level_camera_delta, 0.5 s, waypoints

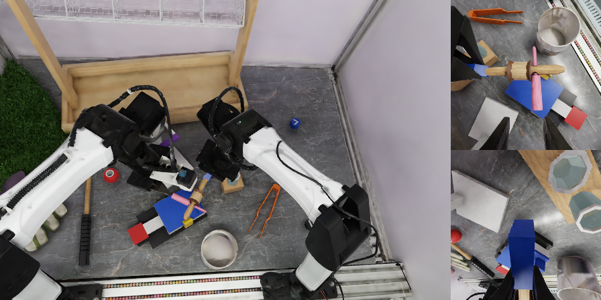R 41 730 281, -26 97 -4, 88 22 -42, 17. L -54 681 231, 48 86 -17, -41 5 -91, 33. Camera 865, 10 90 43, 99 -11 0

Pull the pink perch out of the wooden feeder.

R500500500500500500483 L502501491494500499501
